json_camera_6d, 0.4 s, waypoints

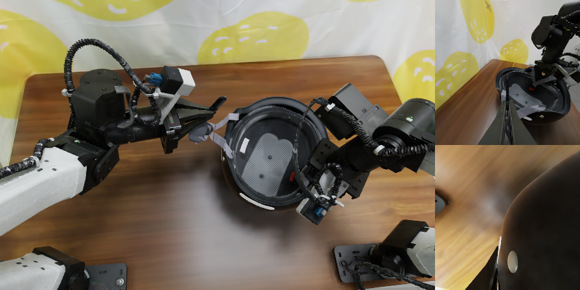R 194 73 610, -24 40 88, -80 -60 6, 26. L -21 -57 557, 92 -19 34, 34 82 -47, 5. Camera 674, 4 -43 -90
{"right": {"position": [0.194, 0.073, 0.610], "rotation": [-0.554, 0.690, -0.465, -0.796, -0.602, 0.056], "gripper": 0.026}, "left": {"position": [-0.021, -0.057, 0.557], "rotation": [0.186, -0.548, -0.816, 0.338, 0.815, -0.471], "gripper": 0.005}}

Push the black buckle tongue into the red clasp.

{"right": {"position": [0.196, 0.072, 0.611], "rotation": [-0.567, 0.690, -0.450, -0.792, -0.606, 0.070], "gripper": 0.000}, "left": {"position": [-0.018, -0.068, 0.540], "rotation": [0.145, -0.479, -0.866, 0.325, 0.850, -0.415], "gripper": 0.000}}
